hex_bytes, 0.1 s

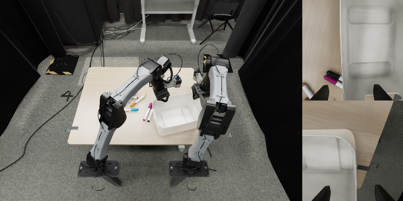R 269 718 499, -6 100 3, 97 5 24, 59. L 80 724 506, 36 93 0, 23 -9 -97, 58. Camera 902, 1 83 55, 100 -1 0

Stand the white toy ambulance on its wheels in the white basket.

80382D7877FB8B780122B7B676D7CC8457ED72C0ED
